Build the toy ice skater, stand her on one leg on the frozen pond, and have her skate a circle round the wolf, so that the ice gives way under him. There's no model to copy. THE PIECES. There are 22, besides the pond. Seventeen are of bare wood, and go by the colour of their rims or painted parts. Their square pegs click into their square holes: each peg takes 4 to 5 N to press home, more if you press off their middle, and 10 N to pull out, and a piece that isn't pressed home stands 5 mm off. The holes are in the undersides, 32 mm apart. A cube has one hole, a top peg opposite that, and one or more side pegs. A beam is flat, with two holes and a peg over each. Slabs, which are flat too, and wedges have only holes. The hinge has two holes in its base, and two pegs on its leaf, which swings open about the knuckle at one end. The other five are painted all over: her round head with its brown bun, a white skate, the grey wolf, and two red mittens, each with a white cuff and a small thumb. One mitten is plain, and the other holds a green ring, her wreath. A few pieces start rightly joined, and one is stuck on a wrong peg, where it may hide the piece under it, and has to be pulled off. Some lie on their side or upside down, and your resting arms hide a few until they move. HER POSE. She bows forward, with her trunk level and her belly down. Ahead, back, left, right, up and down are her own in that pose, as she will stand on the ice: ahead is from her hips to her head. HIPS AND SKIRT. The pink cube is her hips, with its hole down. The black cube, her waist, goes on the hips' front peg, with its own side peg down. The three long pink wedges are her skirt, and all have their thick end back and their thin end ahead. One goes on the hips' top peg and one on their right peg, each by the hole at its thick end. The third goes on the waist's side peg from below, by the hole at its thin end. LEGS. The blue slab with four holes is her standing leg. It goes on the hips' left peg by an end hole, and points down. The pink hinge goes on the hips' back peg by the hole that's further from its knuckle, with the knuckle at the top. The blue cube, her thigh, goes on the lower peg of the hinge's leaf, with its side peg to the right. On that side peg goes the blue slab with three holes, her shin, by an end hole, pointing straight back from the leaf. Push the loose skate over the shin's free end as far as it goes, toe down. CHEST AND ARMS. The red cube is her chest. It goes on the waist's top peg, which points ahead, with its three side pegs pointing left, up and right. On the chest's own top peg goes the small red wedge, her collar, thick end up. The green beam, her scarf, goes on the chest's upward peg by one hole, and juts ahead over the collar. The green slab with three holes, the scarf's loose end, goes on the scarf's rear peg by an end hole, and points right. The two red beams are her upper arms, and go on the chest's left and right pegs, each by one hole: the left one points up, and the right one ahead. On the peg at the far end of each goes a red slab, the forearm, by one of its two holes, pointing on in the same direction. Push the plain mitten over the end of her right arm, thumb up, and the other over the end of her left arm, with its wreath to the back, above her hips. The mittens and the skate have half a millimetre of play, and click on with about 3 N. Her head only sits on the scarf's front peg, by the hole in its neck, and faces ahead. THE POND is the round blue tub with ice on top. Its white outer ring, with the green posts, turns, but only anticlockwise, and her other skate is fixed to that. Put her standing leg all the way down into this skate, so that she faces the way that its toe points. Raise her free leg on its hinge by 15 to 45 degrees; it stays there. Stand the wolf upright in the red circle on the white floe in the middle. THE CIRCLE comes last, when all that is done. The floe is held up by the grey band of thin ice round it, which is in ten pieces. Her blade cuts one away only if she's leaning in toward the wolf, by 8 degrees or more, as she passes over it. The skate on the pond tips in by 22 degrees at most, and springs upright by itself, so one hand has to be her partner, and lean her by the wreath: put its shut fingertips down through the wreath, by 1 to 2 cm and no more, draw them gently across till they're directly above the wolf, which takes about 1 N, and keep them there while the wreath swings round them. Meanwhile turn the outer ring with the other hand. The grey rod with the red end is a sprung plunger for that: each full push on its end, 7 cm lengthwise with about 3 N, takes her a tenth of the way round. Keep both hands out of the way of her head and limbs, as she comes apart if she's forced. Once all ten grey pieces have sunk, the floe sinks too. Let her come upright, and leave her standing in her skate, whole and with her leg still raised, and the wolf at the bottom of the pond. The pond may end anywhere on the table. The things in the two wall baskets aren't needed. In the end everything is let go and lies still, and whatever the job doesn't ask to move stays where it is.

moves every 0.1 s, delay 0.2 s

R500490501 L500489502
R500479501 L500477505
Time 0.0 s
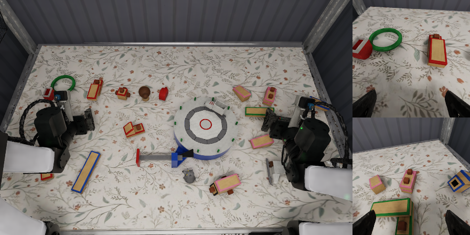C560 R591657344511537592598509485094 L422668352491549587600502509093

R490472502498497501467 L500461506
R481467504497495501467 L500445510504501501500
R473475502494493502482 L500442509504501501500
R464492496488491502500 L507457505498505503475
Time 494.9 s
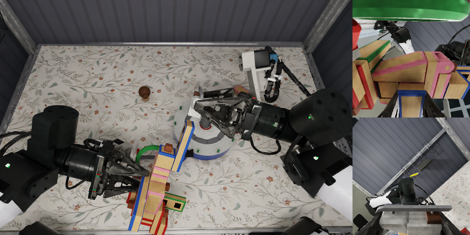C560 R512584306403486521505570571068 L491615279596520480528427563031

R501484490508503506490
R502482492508503506490
R502480492508502506490
R501481493507501506490
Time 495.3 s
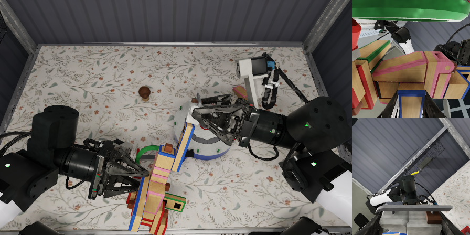C560 R512586304404485522505570571068 L491615279596520480528428563031

R501482494507501506490
R501482494507501506490
R501482494507501505490
R501482494507501505490
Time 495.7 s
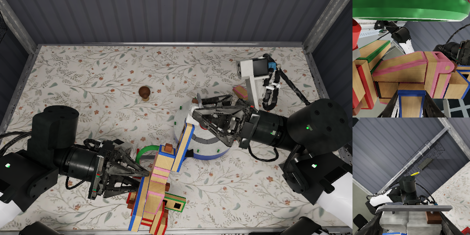C560 R512586304404485522505570571068 L491615279596520480528428563031

R501482494507501505490
R501482494507501505490
R501482494507501505490
R501482494507501505490
R502482494507501505490
R503485497506501504490
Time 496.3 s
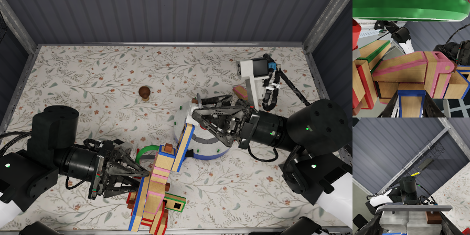C560 R511585303404484521504569572068 L491615279596520480528428563031

R503489499504502503490
R502493501502502502490
R501494501
R501494501
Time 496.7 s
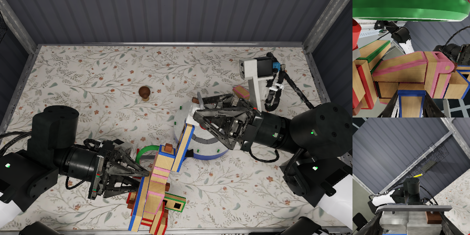C560 R512582302404481521503567574068 L491615279596520480528428563031

R501495501
R501495502
R501495501
R501495501
R501495501
R502495501
R501495501
R501495501
R501495501
R501496500
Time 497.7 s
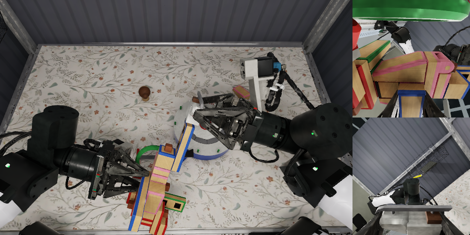C560 R512582302404481522503567575068 L491615279596520480528427563031

R500498500
R500499499
R500500499502501501490
hold
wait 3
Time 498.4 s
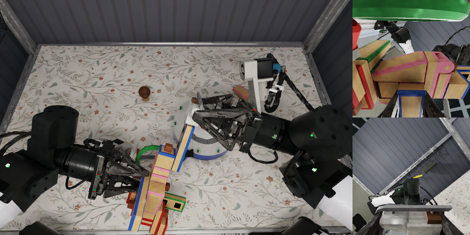C560 R512582302404480521503566575068 L491615279596520480528427563031

hold
hold
hold
hold
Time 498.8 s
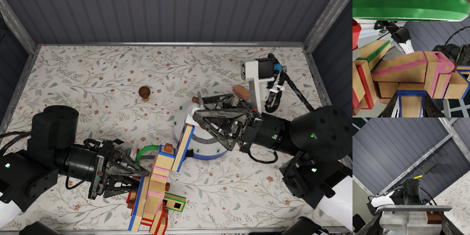C560 R512582302405479522503565576068 L491615279596520480528427563031

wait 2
R499502498
R498504496500499500490
R497506495
R497507496500498500490
R498507496499498499490
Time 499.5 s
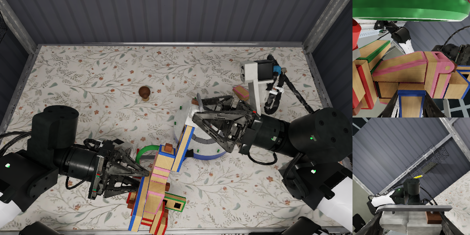C560 R511583301404479521503565576068 L491615279596520480528427563031

R497509495498497498490
R496509496497497497490
R497509496497497498490
R497508497498497498490
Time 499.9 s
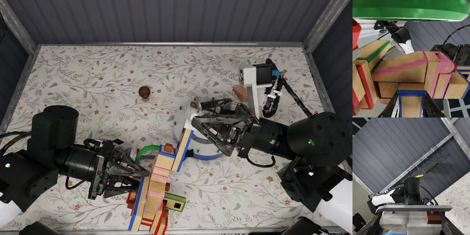C560 R511584300404479521502565576068 L491615279596520480528427563031

R498505498499499499490
R500499500501501500490
hold
hold
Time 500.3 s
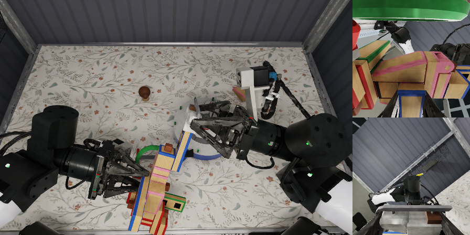C560 R511585299404479520502565576068 L491615279596520480528427563031

hold
hold
R498504498498499500490 L500499501501499500490
R497509496497499499490 L500497502502499499490
